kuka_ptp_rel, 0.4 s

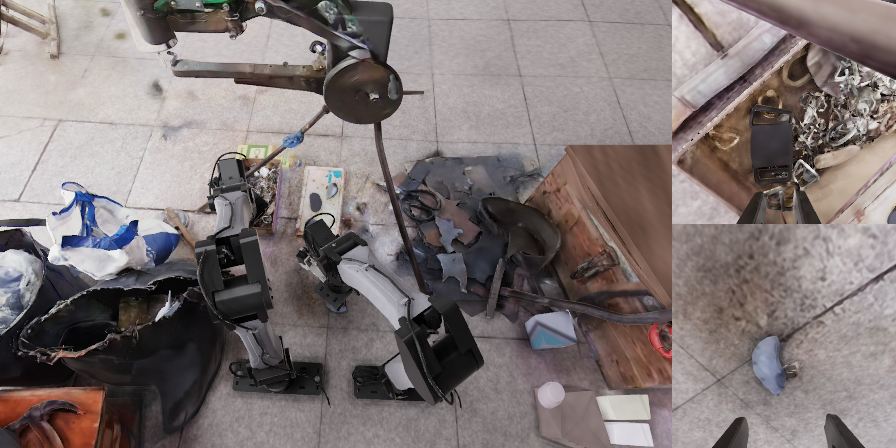R joints 37 82 54 -59 1 -17, 187 9 76, 3 1 -100, 81 -58 2, 49. L joints 17 102 68 -34 4 -35, 385 247 64, 35 5 -93, 74 -63 25, 20. Camera -96 10 965, 46 1 -89, 5 -100 1

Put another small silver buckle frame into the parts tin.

R: PTP_REL {A1 1.28, A2 1.60, A3 -0.58, A4 2.10, A5 -0.35, A6 1.00}
R: GRIP(48.9)
L: PTP_REL {A1 1.03, A2 1.82, A3 0.53, A4 1.27, A5 0.68, A6 0.70}
L: GRIP(0.0)
